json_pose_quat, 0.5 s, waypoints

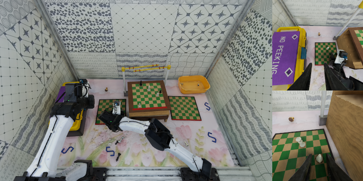R 396 163 35, 86 -10 -50, -11 -99 1, 34. L 331 304 271, 71 -1 -71, -1 -100 0, 29. Camera -99 49 879, 63 -1 -78, 0 -100 1
{"right": {"position": [0.396, 0.163, 0.035], "rotation": [0.032, 0.865, -0.045, 0.499], "gripper": 0.034}, "left": {"position": [0.331, 0.304, 0.271], "rotation": [0.001, 0.923, -0.004, 0.384], "gripper": 0.029}}

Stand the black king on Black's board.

{"right": {"position": [0.389, 0.161, 0.050], "rotation": [0.031, 0.865, -0.046, 0.499], "gripper": 0.035}, "left": {"position": [0.331, 0.304, 0.270], "gripper": 0.030}}
